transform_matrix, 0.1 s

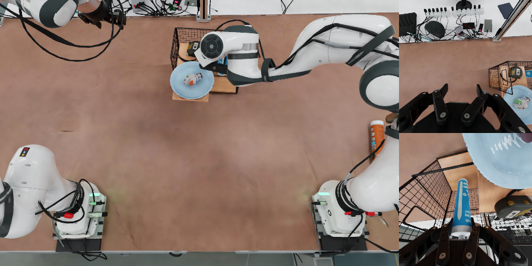R 615 -77 208, 63 -18 -75, 26 97 -1, 48. L 584 352 355, 34 -3 -94, -8 -100 0, 80. Camera -89 22 1038, 35 1 -94, -1 -100 -1
right matrix: -0.730 0.261 0.632 0.615 0.187 0.965 -0.182 -0.077 -0.657 -0.014 -0.753 0.208; gripper: 0.048
left matrix: 0.937 -0.085 0.339 0.584 -0.079 -0.996 -0.032 0.352 0.341 0.004 -0.940 0.355; gripper: 0.080

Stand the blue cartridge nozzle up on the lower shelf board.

right matrix: -0.731 0.259 0.632 0.614 0.183 0.966 -0.184 -0.076 -0.658 -0.019 -0.753 0.205; gripper: 0.008
left matrix: 0.937 -0.085 0.339 0.584 -0.079 -0.996 -0.032 0.352 0.341 0.003 -0.940 0.355
